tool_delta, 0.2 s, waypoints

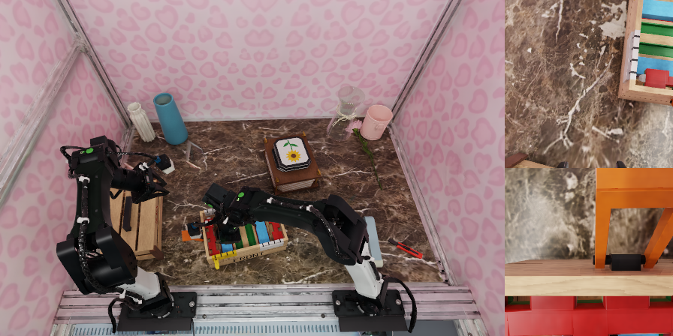R -120 861 312, -40 91 -11, -23 2 97, 18. L -274 724 415, 57 79 23, 36 1 -93, 29. Camera 940, -2 83 55, 100 2 0

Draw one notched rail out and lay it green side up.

R500500500500500500482 L501501500500500500501
